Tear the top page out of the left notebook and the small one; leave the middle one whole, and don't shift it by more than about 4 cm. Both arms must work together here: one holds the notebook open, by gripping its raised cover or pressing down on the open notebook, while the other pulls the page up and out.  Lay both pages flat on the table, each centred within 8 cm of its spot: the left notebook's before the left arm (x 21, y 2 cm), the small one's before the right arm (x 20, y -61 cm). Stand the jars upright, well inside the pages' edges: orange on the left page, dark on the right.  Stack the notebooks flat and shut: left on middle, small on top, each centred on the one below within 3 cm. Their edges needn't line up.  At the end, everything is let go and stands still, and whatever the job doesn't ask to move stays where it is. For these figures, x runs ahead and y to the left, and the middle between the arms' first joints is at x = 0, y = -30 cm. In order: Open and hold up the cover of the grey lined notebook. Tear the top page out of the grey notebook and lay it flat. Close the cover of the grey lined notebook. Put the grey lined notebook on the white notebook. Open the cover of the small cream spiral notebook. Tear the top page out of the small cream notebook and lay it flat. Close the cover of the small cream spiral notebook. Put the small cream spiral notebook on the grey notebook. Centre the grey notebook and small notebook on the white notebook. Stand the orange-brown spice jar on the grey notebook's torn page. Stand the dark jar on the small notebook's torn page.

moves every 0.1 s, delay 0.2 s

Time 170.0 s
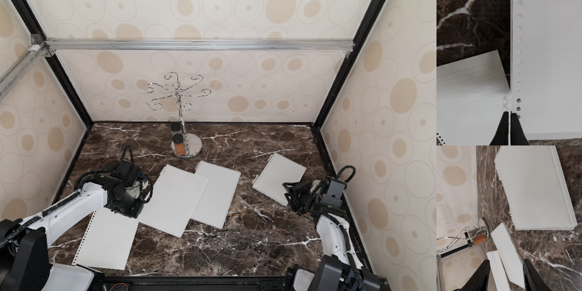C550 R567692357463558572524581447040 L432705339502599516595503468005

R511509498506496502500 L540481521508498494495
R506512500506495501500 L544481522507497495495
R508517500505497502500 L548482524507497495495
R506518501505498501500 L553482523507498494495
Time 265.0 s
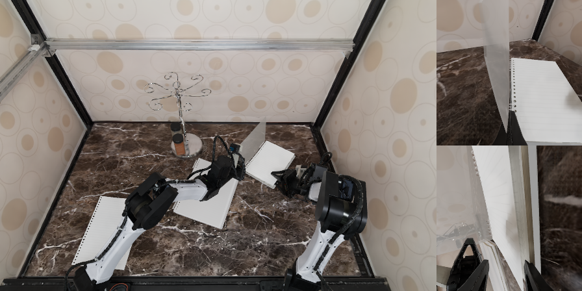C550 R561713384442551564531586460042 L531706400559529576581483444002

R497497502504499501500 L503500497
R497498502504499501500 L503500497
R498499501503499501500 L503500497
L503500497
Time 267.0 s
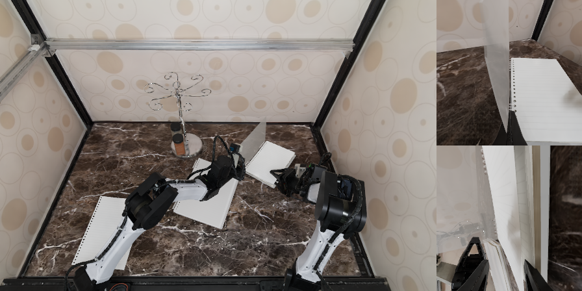C550 R560712384441547565530588464042 L531706400559529575580483443002

R502496503502505501494
R504492507504510503494
R503485508506509504484
R500477511509506505487
R499475512509503503493
R499476511510501501500
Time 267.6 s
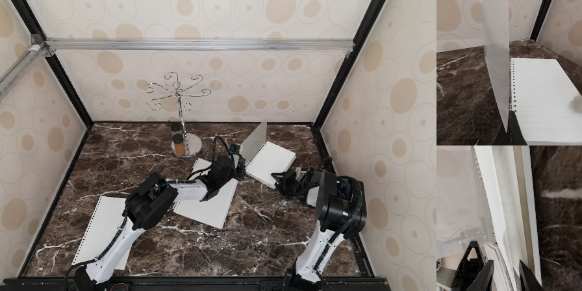C550 R561713384444546569523588459025 L531706399560528575580483442002

R499478510509500499500
R499480509509499499500
R499481508508499498500
R499481508508499498500 L499500502
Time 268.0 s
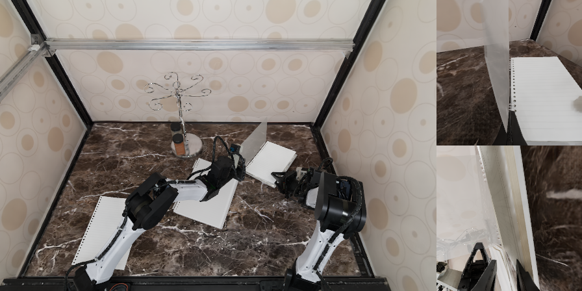C550 R561712385444544571521589461025 L532706399560528575580483442002

R499483507507499499500 L499500502
R500486505505499499500 L498500502
R501491503503500499500 L497500503
R501495502 L496500504
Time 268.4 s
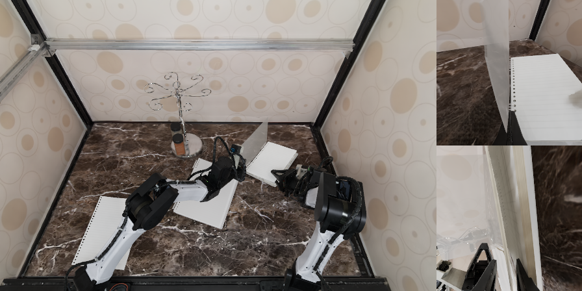C550 R560708386444541572522591466025 L532706399561528574579483442002

R501498502 L496500504
L497500504
L497500504
L497500504
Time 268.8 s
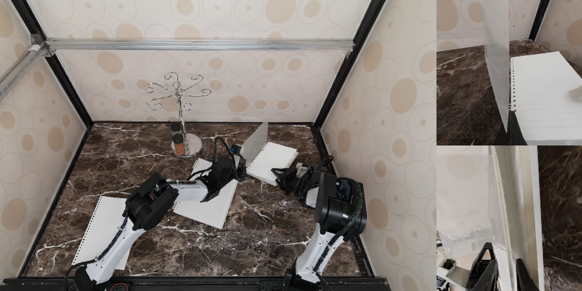C550 R560707386444540573522592467025 L532706398561528574579482442002

L497500503
L497500503
L497500503
L497500503
R500505500500500500487 L498500502
R500508500500500500487 L499500502
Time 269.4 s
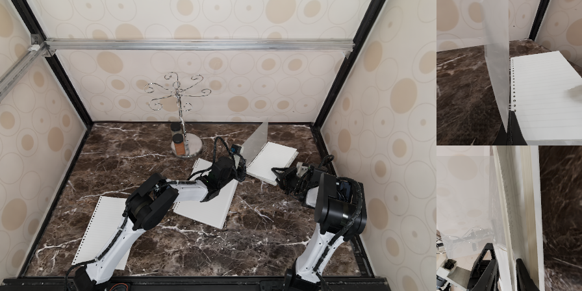C550 R560707387444540573523592467024 L532706398561528574579482442002

R500509500500500500493
R499512500499500500488
R499516500498500501488
R498517500
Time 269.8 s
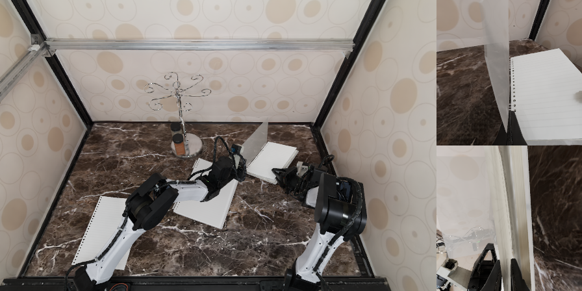C550 R560706387445539574524592469003 L532706399561529574580483442002

R498515499496501503500
R499514498495502504500
R499513497494502504500
R499513497494502504499
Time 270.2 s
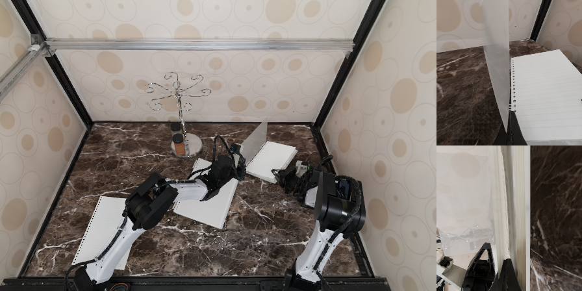C550 R560707388444538574527592473001 L532706400560529575580483442002

R499513497494502504499
R499513497494502504499
R500513497494502504499
R500512497493502504499 L501501498
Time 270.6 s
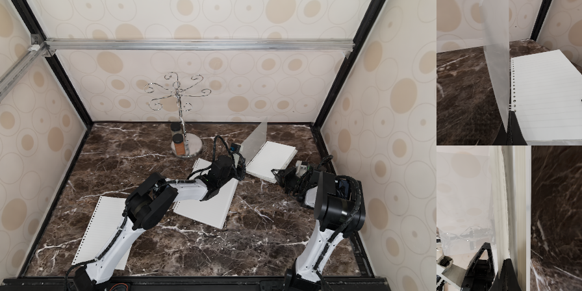C550 R560708388444537574527593473001 L532706400560529575580483443002

R500511496493502504499 L501501498
R500510496493502503499 L501501498
R500510496493502503499 L501501498
R499509495493502503499 L501501498
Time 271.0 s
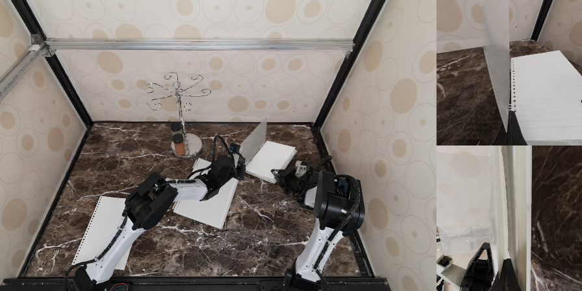C550 R560708388444537574526593473001 L531706400559529575580483443002

R500508496494502503499 L501501498
R500508496494502503499 L501501498
R500508496494502503499 L501501498
R500507496495502503499 L501501498
R500507496495501502499 L501501498
R499507496495501502499 L501501498
R499506496496501502499 L501501498
R500506497496501502499
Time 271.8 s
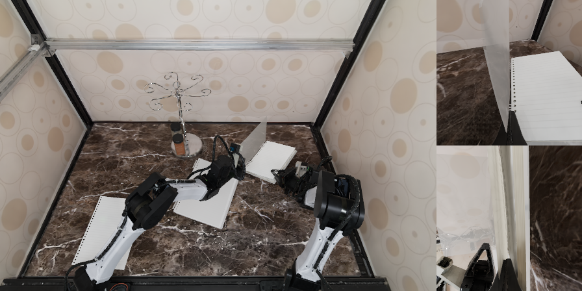C550 R560708388444537574525593472001 L531706400559528575580483443002

R499506497496501501499
R499505497497501501499 L501501498
R499505497497501501499
R499505497497501501499
R499505497497501501499
R500505497497501501499
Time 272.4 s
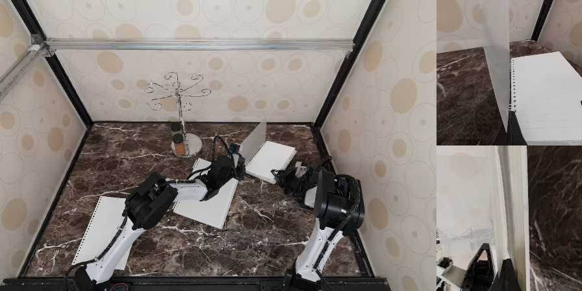C550 R560709388444537574524593472002 L531706400560528575580483443002

R500505497497500501499
R500504497
R500504497
R500504497
R500504498
R500504498
R507503490
R515501483
R520500476
R524498471
R526498470 L495504505
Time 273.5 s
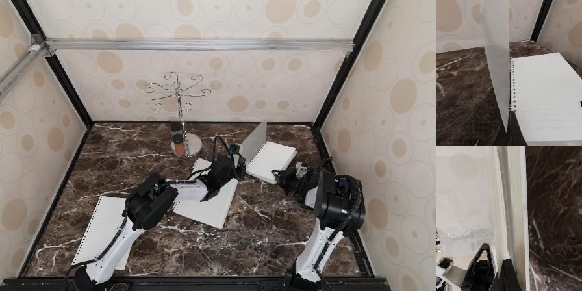C550 R562708386444538574522593470002 L533705398560527575580481442002

R527498470 L490505510501499503498
R527497471501498497498 L488506512501498504498
R525497473502498497498 L484507515501497505498
R524498476502499496498 L479508520502495506498
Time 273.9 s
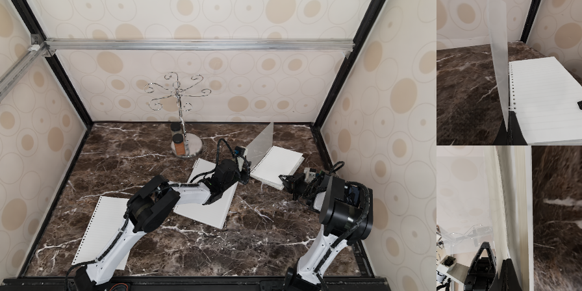C550 R568707379443538573520592467002 L539704393566526571575477438002

R519498482503499496498 L475508525502493507498
R518498484503499495499 L471509528503492507498
R519498485504500494499 L469509531503491508498
R520498486504500494499 L468508532503490508498
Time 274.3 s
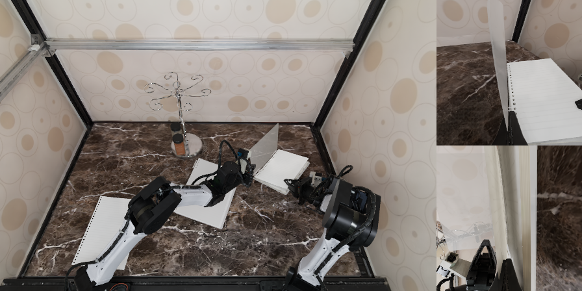C550 R571706375441538571519592466002 L542703390569525567572475435002

R520497487504501494499 L467509533504489508498
R520497488504501493499 L465508535504489508498
R520497489504501492499 L465508536504488508498
R518500492505500489499 L472505529503488505498
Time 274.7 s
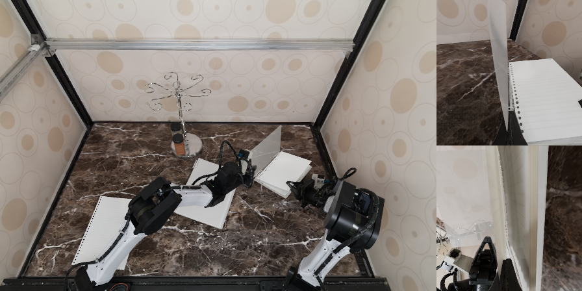C550 R574705372440536571514593465001 L540705390570527566571477434002

R515502496505500488499 L476504525502487503498
R514503497505500487499 L477504523501486503498
R512503499506500486499 L478503523501486502498
R512503500506500486499 L479503521501487502498
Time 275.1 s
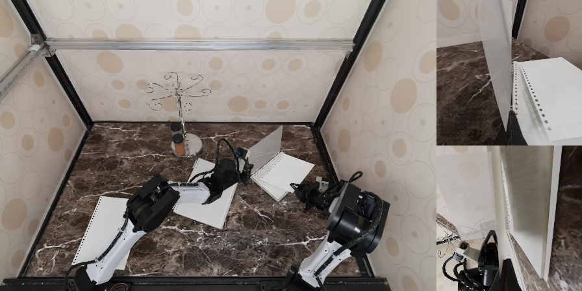C550 R575704370439535571512593465001 L539705392571527565570480432002

R512504500506501486499 L481502519501487501498
R513504501505501486499 L485502516501488501498
R512503501505501487499 L488502512501489501498
R511503502505501487499 L490501510501490501498
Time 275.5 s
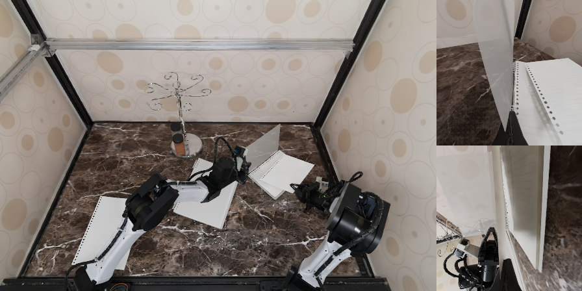C550 R575704369439535571513593465001 L536705395569528567572480434003

R510503503505501488499 L491501509501491501497
R508502503504500490500 L494501506501493501497
R506501504503500493500 L496501505501495500497
R505500504503500495500 L497501504501496500497
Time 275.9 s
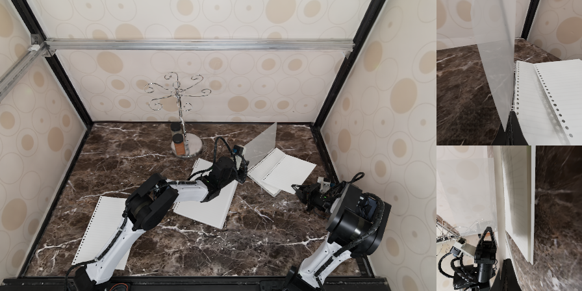C550 R577705369441537572519593467001 L535706396565528571576481438003

R504498503502500497500 L498501502501497500497
R503497503 L498500502
R502497503 L498500502
R501497503 L498500501
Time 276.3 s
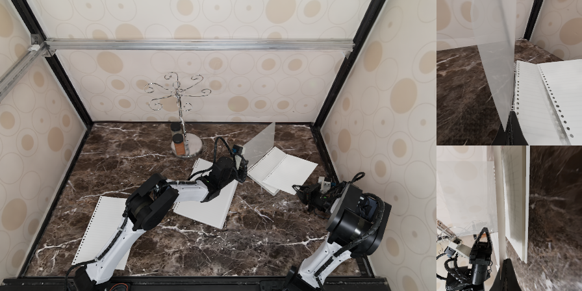C550 R578706369443539572523592468001 L534706397564528572577481439003

R500497502
R499497501
R498497501
R498497501
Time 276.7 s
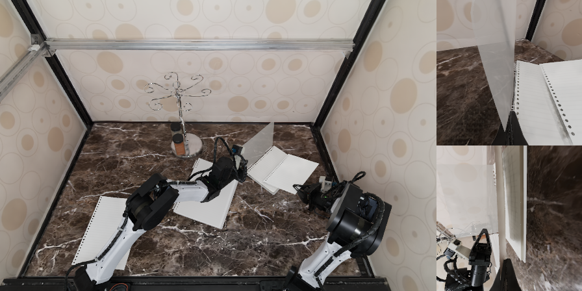C550 R578706369444540573524592468001 L534706397563528573578481440003

R498498501
R498497501
R498497500
R498498500
R498498500
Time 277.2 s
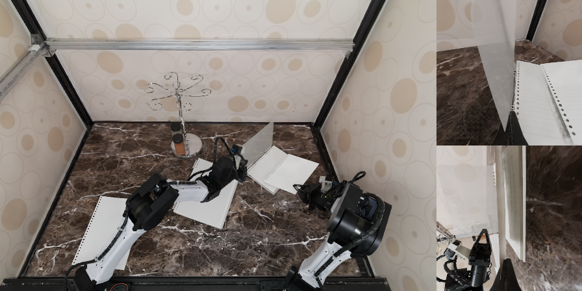C550 R579706370444540573524592468001 L534706398562528573578482441003

R498498500
R498498500
R498498500
R493488490 L501500499500501500540
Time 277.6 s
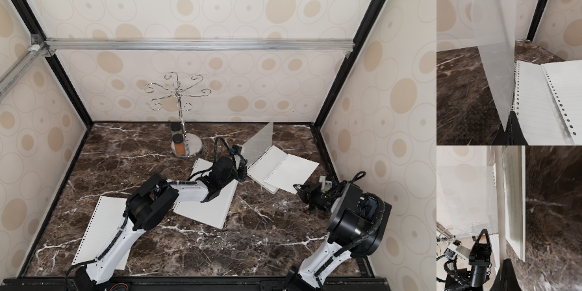C550 R579706370444540573524592468001 L533706398562528574579482441003

R488479479501498500500 L501500499500501500540
R483470470 L509496494500505499540
R484475476502497499500 L530489478500514495518
R485482472504494497500 L541485470501518494511
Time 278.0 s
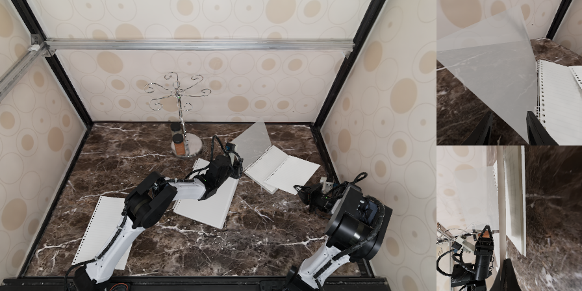C550 R578703365446542573522590464000 L521710406546532583589487456048

R486486467506491495500 L541485471501519494500
R485487458506490494500 L533485478501517494500
R484487466507490495500 L523485487501514494500
R482488465507489495500 L515478492501511495508
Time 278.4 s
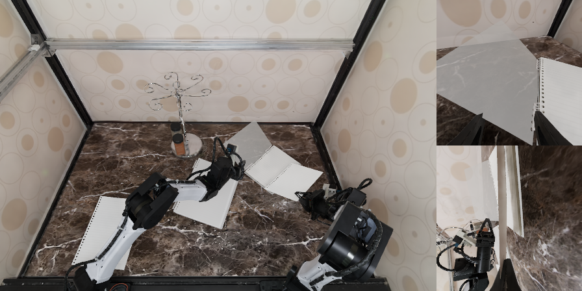C550 R577701355448547571524588459000 L528710401551531580586486451059

R482489462508489494500 L511471493500509495508
R482489456507489494500 L507464494500507496505
R482488466509489495500 L505464495501506497500
R482488467509489494500 L504458497502507500505
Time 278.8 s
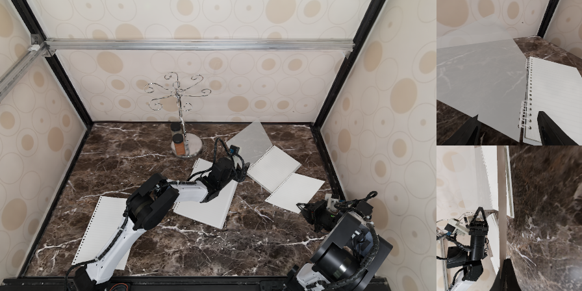C550 R576701343448551568528586457000 L530709400556531577583485446067

R483488464509489493500 L503458499503509503505
R484488458509490492500 L502459500503510506500
R485488469509490492500 L504463499503510504500
R484491469510489491500 L506461500504511505500
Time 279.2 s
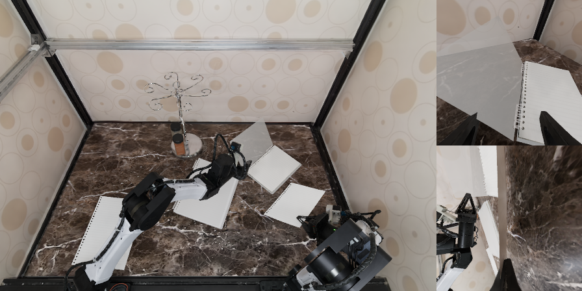C550 R574700330446553565531585457000 L531702399558532575581488443072

R486494467510488489500 L507460500504512507500
R488496464510490489500 L508459500504512509500
R491507476510490490500 L514462490503511506500
R492518488510490490500 L520467481501509504500
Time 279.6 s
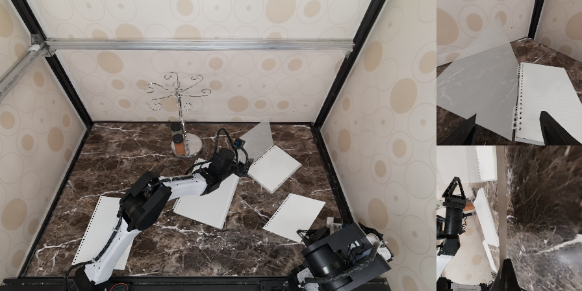C550 R571700318445555563534584457000 L533697400560534572577496437072

R496517498510491490514 L525473474499508502500
R502512501508493489510 L530476470498508502500
R508514504503497488539 L532481466498510502500
R513517509501502488531 L528489468497511502500
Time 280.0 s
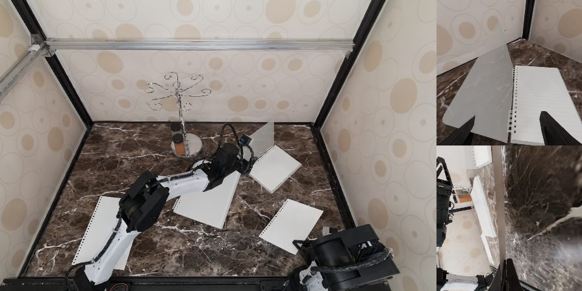C550 R566704313440554559534584458012 L538692396563536569574500432072

R516517508500505489534 L522500471496513504505
R520515506501506489518 L520507472495515504505
R527507503505505488509 L519514473495519505505
R529502499508503489500 L520521470494521505500
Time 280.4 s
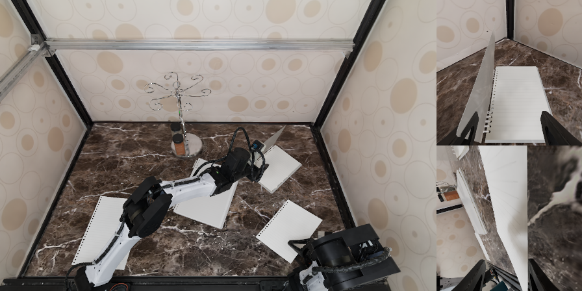C550 R566710310441561552535578448059 L546691387568538563568501426076

R531497496511501489500 L517532472493524507500
R531494495512498488500 L514542474492525508500
R522493500513497489500 L509537480493520507500
R515493505512496490500 L504536483493518507500
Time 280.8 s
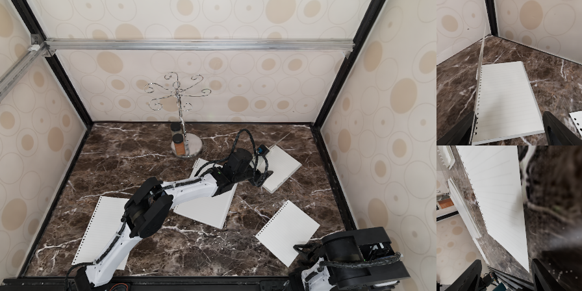C550 R572712306444564553532576443059 L550695382576543550554502416078

R510494509512497490500 L501530487494516506500
R511494511512498490500 L500526491495515505500
R513494512512499490500 L498522494495512503500
R513494513513500490500 L496521496495510503500
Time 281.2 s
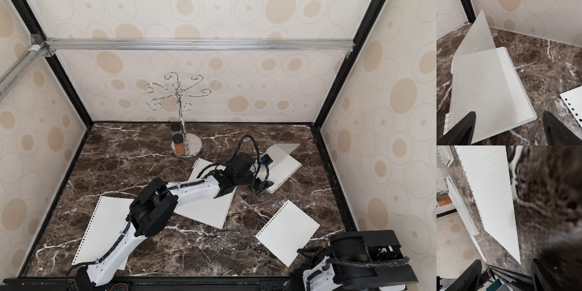C550 R573711304443564552534576444059 L552704378579549538542502409078

R512494513512500491500 L496520496495509503500
R510494512511501493500 L497519496495508503500
R508495510508502495500 L497518496495508503500
R506496508506502497500 L496518497494507503500
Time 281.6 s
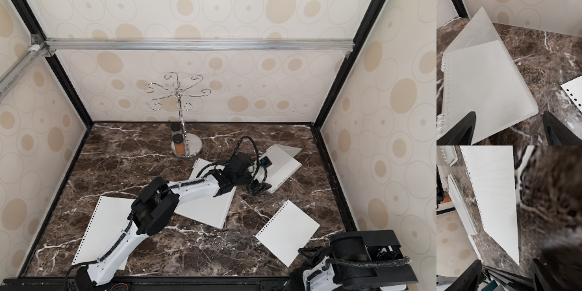C550 R574711305445564554540577450059 L551708378580551533537503407078

R504498506503502498500 L495517497494507503500
R503499503 L495517498494507503500
L496515497495506502500
L497512496495506502500
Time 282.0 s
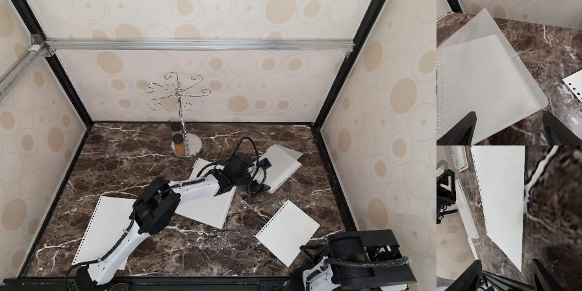C550 R576710307448562559541578453059 L551711378579553530534502406078

L497510495495505501500
L497509495495504501500
L497508496495504501500
L497508496495504501500
